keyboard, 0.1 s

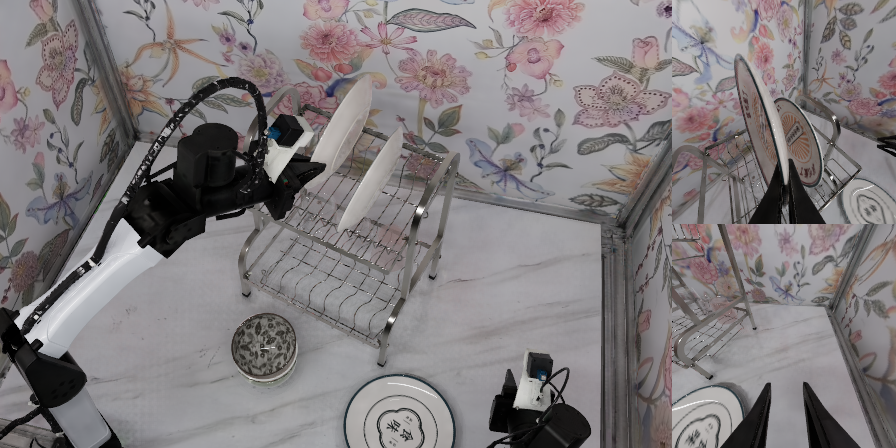R 293 1018 446, 13 38 92, 99 1 -14, 32. L -30 747 656, 82 25 51, 50 11 -86, 5. Camera 1204, 0 80 59, 100 0 0

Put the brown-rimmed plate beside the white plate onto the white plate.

L> f1 x5
